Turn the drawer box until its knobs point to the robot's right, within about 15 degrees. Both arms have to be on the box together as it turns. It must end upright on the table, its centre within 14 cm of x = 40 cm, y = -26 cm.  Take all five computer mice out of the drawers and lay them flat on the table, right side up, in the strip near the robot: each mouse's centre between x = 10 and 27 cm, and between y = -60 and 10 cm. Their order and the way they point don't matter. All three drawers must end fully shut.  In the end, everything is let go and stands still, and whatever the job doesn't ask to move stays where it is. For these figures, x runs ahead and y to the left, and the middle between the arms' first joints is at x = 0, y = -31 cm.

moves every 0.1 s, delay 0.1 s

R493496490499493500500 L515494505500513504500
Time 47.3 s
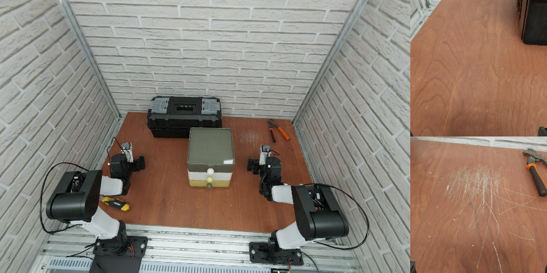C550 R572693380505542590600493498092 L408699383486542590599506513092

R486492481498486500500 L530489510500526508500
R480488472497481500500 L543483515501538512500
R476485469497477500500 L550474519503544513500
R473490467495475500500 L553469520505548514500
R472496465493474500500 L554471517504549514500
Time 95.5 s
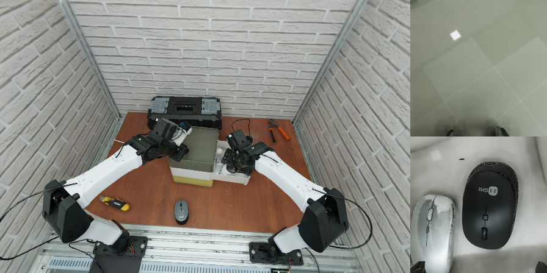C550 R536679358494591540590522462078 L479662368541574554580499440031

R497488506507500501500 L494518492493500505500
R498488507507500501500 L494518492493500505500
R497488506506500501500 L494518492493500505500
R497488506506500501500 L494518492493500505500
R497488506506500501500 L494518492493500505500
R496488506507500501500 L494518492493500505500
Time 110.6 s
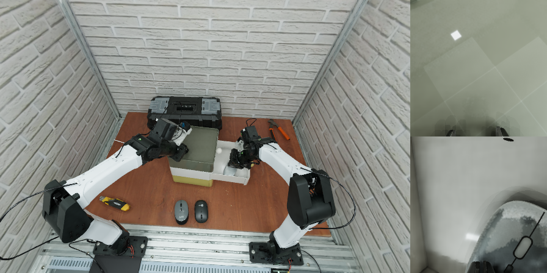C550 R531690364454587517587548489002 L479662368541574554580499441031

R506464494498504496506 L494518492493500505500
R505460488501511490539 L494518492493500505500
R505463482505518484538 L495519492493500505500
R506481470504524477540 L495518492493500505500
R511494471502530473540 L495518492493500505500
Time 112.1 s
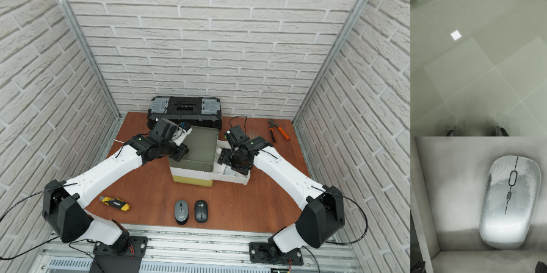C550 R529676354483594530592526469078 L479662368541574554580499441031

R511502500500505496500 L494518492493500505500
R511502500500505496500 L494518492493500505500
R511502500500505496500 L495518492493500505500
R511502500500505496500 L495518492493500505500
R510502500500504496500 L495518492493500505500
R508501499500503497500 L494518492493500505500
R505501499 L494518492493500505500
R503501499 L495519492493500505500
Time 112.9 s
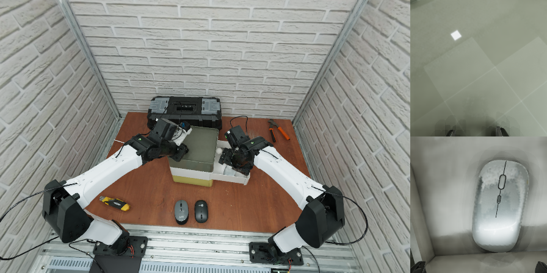C550 R532676355487594530591524466078 L479662368541574554580499441031

R502501499 L495518492493500505500
R502501499 L495518492493500505500
R502501499 L494518492493500505500
R502501499 L494518492493500505500
R502501499 L495518492493500505500
R502501499 L495519492493500505500
R501501499 L495518492493500505500
R501501499 L494518492493500505500
R501501499 L494518492493500505500
R500501499 L495518492493500505500
R504508505496502498500 L495519492493500505500
R507515511492504496500 L495518492493500505500
R509521517488506495500 L494518492493500505500
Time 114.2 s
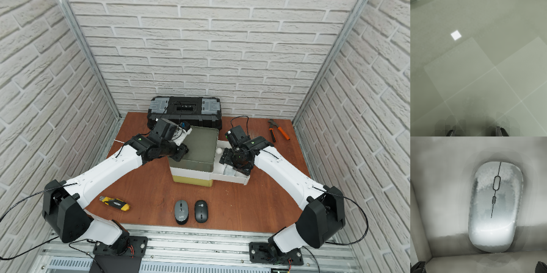C550 R533676355489595530591522464078 L479662368541574554580499441031

R508526520486507494500 L494518492493500505500
R506529515488505495500 L495518492493500505500
R503531511491503497500 L495519492493500505500
R500532508494502499500 L495518492493500505500
R498533508496501500500 L494518492493500505500
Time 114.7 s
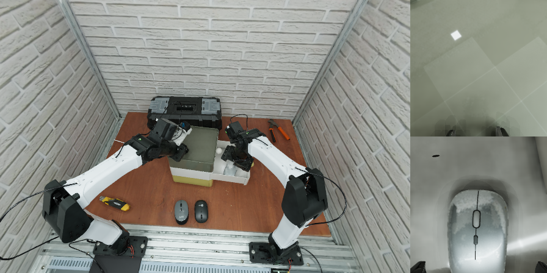C550 R537685361497598518588511455078 L479662368541574554580499441031

R497533507497500500495 L494518492493500505500
R497533505497499500495 L495518492493500505500
R496529504498499501492 L495518492493500505500
R496527503498499501494 L494518492493500505500
R496525501498499501494 L494518492493500505500
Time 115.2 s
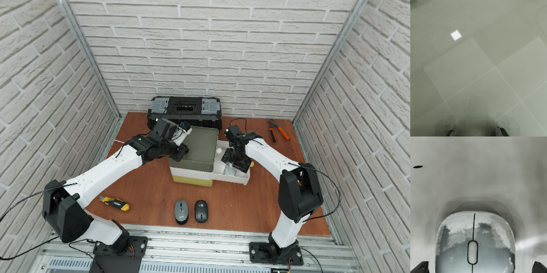C550 R538693363497598518588511453072 L479662368541574554580499441031

R496524501 L495518492493500505500
R497518500497499500460 L495519492493500505500
R497513499497499500460 L495518492493500505500
R498513498497499500460 L494518492493500505500
R498513498496499500460 L494519492493500505500
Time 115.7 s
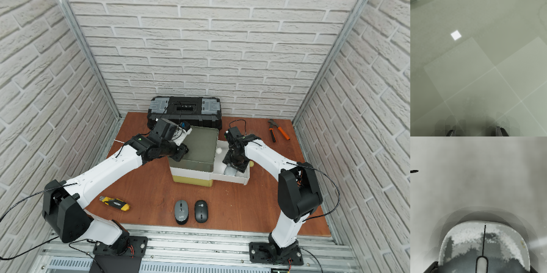C550 R537695364497598519588512453056 L479662368541574554580499441031

R498513498496499500460 L495518492493500505500
R498513498496499500490 L495518492493500505500
R498513498496499500490 L494518492493500505500
R498513498497499500490 L494518492493500505500
R498513498497499500490 L495518492493500505500
R498512498497499500490 L495518492493500505500
R503483488492492500490 L495518492493500505500
R508453479487485500490 L495519492493500505500
R506436469491486499490 L494518492493500505500
R501431460498489499490 L494518492493500505500
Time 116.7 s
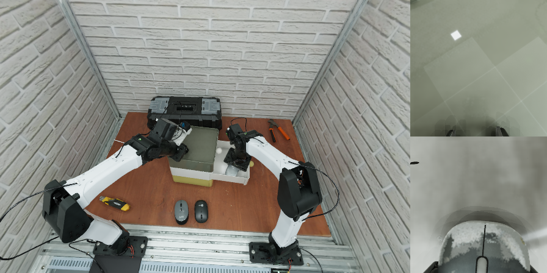C550 R539689363496599514590510457056 L479662368541574554580499441031

R488451446507492500490 L494518492493500505500
R475462442515493503490 L495518492493500505500
R468486439518491505490 L495518492493500505500
R467506440517491506490 L495518492493500505500
R463535446511485506490 L494518492493500505500
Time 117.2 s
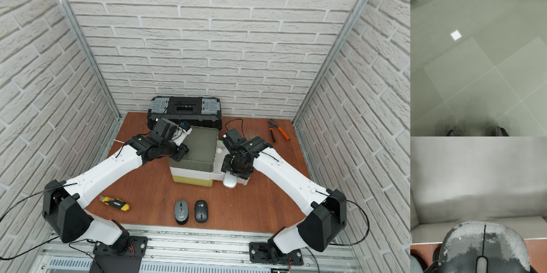C550 R530675342491597523595515474056 L479662368541574554580499441031

R459552452506480506490 L494518492493500505500
R462566464501476505490 L495519492493500505500
R464570472498474505490 L495518492493500505500
R473561489496478504490 L495518492493500505500
R480553500496482502490 L494518492493500505500
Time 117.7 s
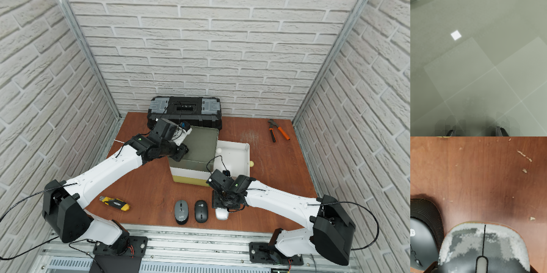C550 R521701321487598517599513501056 L479662368541574554580499441031

R488535505499491502490 L494518492493500505500
R496524504501498501490 L495518492493500505500
R500514501501500500490 L495519492493500505500
R501510500 L495519492493500505500
R501506500500500500514 L494518492493500505500
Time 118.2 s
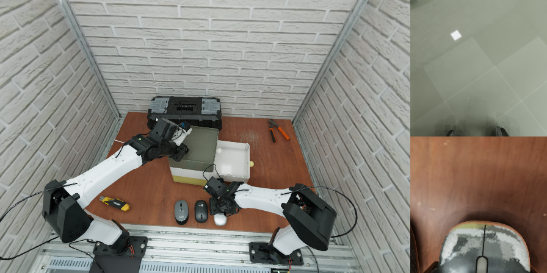C550 R519715321488599511599511509056 L479662368541574554580499441031

R501504500500500500514 L494518492493500505500
R502504499500500499513 L495518492493500505500
R503504498 L495518492493500505500
R503504498 L495519492493500505500
R503504498 L494518492493500505500
R503504498 L494518492493500505500
R503504498 L495519492493500505500
R503504498 L495518492493500505500
R503504498 L495518492493500505500
R503504498 L494518492493500505500
R503504499 L494518492493500505500
R504504499 L494518492493500505500
R504504499 L495519492493500505500
R505481491 L495518492493500505500
R505458484 L495518492493500505500
R505445484 L494519492493500505500
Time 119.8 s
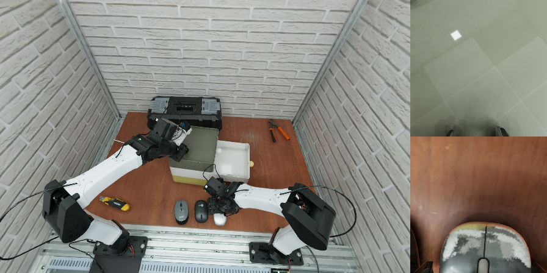C550 R519715321488599512599511509067 L479662368541574554580499441031

R500439489 L494518492493500505500
R520453503508496504500 L494518492493500505500
R542468512514490505500 L495518492493500505500
R564476525522482509500 L495518492493500505500
R571480535528476510500 L495518492493500505500
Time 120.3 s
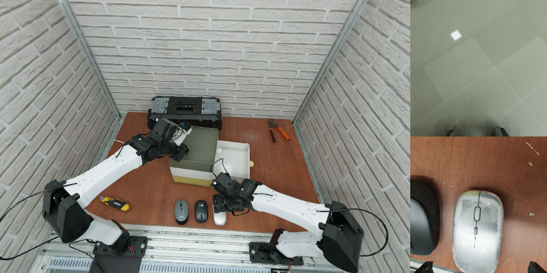C550 R526698320482596519598516513067 L479662368541574554580499441031

R566482542531470512500 L494518492493500505500
R556481545533464512500 L494518492493500505500
R547480549534458513496 L495518492493500505500
R541478554538454515500 L495518492493500505500
R532475566542452517495 L495518492493500505500
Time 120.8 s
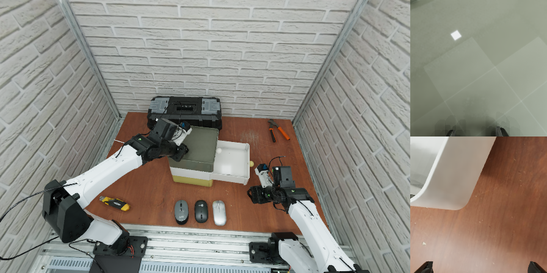C550 R560696336469585542594520528066 L479662368541574554580499441031

R527467580548452519500 L494518492493500505500
R495458587558454519500 L494519492493500505500
R462455580562458519500 L495519492493500505500
R441459553550466516500 L495518492493500505500
R441465536535474513500 L495519492493500505500
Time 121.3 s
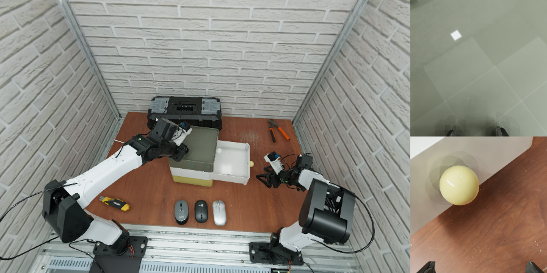C550 R566696362433557548567517573064 L479662368541574554580499441031

R442470523523480510500 L494519492493500505500
R439477516514483510500 L494518492493500505500
R432482512509484511500 L494518492493500505500
R430484510506485511500 L495519492493500505500
R432484509505486510500 L495518492493500505500
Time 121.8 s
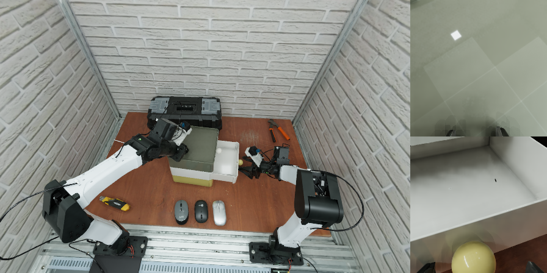C550 R541692371418541540545503589064 L479662368541574554580499441031

R436484510505487509500 L495518492493500505500
R447483512505490507504 L494518492493500505500
R455481514506492506500 L494518492493500505500
R465481512506494505500 L495519492493500505500
R469482511506494504500 L495518492493500505500
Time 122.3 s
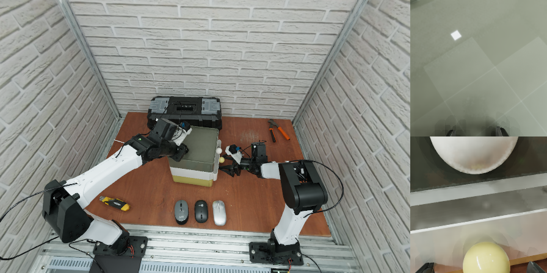C550 R519693373411536527531506595065 L479662368541574554580499441031

R479483509505496504500 L495518492493500505500
R487483508505497503500 L494518492493500505500
R505481503505497503500 L495518492493500504500
R520479500505496503500 L495518492493501504500
R529469497505495503500 L495519491493501504500
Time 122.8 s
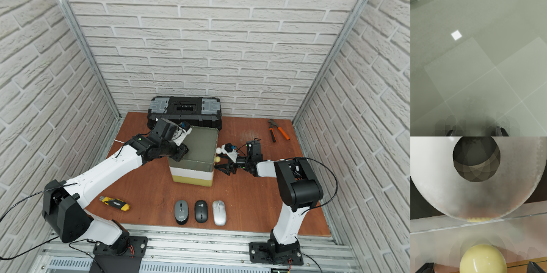C550 R515693374410535525529506596065 L479662368540574554581499441031

R534456494506493504500 L495519492493500505500
R522437492507491504488 L494518492493500505500
R512427489506489505488 L494518492493500505500
R503444487504490504492 L495519492493501505500
R498464485501491504500 L495518491493501505500
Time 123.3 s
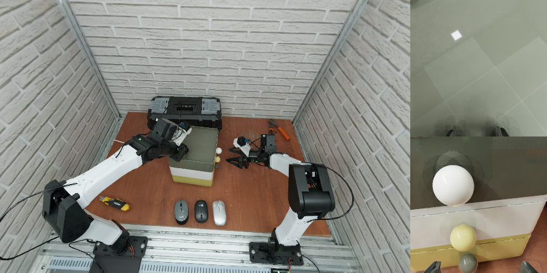C550 R528682375410535526529503596056 L479662368541574554581499441031

R497482485499493504500 L495518492493501505500
R497485489500495504500 L495519492493501505500
R496482494503495505500 L495518492493501505500
R496481496504496505500 L495519492493500505500
R496481496504496505500 L495518492493500505500
